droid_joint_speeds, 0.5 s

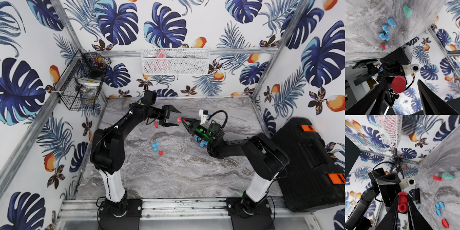R joints 32 102 40 67 -20 78, 373 -8 218, 62 78 8, 23 -9 -97, 17. L joints -20 108 88 -33 58 -98, 380 21 224, 3 -90 -43, 84 -21 50, 66. Camera -130 45 881, 63 0 -77, -1 -100 -2

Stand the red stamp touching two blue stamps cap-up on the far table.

[0.00, 0.00, 0.00, 0.00, 0.00, 0.00, 0.98, 0.00, 0.00, 0.00, 0.00, 0.00, 0.00, 0.29]
